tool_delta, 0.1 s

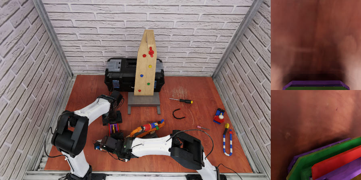R -109 841 330, -31 71 64, -5 -68 73, 0. L -124 837 418, -1 100 6, 98 0 19, 62. Camera 887, 1 78 63, 100 -1 0

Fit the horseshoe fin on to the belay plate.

R500502500499500501500 L488497506501494500498
